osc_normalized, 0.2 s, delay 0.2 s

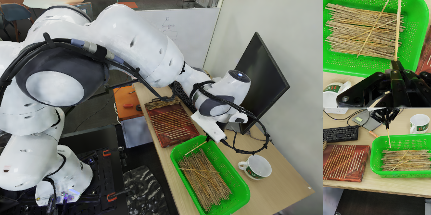R 604 -52 264, -2 -5 -100, -27 96 -4, 3. Camera 249 -327 875, 25 62 -74, 95 -31 6

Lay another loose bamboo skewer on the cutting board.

[0.003, 0.009, 0.027, -0.006, -0.005, -0.015, 1.00]
